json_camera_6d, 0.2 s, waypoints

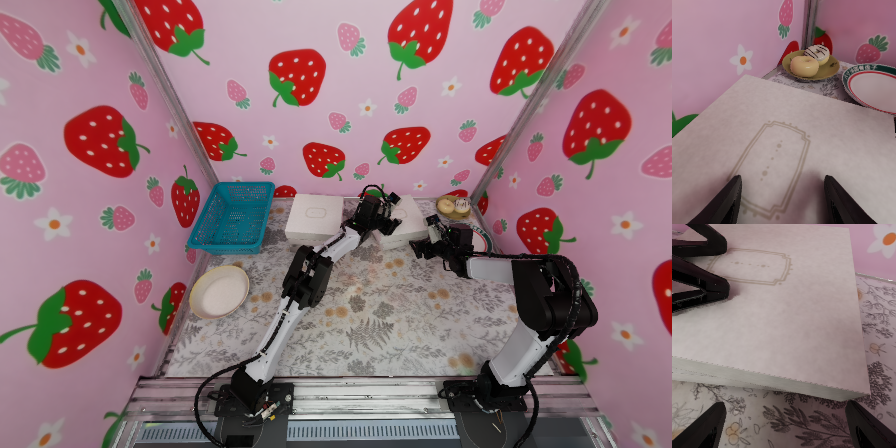R 323 58 902, -31 -25 92, 93 -30 23, 87. L 222 -27 925, 75 -17 64, 59 63 -51, 61. Camera 798, 0 -64 -77
{"right": {"position": [0.323, 0.058, 0.902], "rotation": [-0.218, -0.921, -0.322, 0.925, -0.300, 0.231], "gripper": 0.087}, "left": {"position": [0.222, -0.027, 0.925], "rotation": [0.317, -0.760, -0.568, 0.586, 0.627, -0.513], "gripper": 0.061}}

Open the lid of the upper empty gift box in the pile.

{"right": {"position": [0.323, 0.059, 0.902], "rotation": [-0.215, -0.922, -0.320, 0.926, -0.297, 0.233], "gripper": 0.086}, "left": {"position": [0.221, -0.019, 0.931], "rotation": [0.335, -0.767, -0.548, 0.586, 0.625, -0.516], "gripper": 0.062}}
